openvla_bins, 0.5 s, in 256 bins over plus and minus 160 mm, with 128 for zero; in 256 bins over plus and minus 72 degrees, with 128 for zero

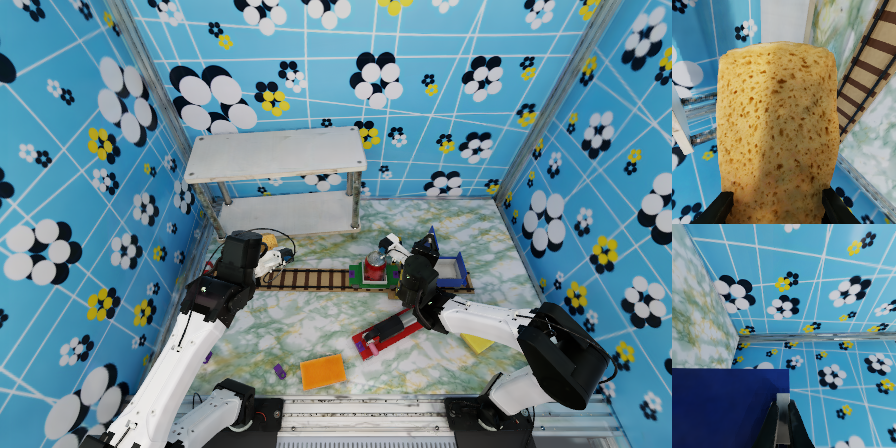R 251 40 818, 43 -68 59, 4 -64 -76, 9. L -229 78 743, -27 -22 94, 15 95 26, 55. Camera 894, -1 -64 -77

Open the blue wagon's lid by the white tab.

111 136 141 124 139 118 8 128 128 128 128 128 128 119
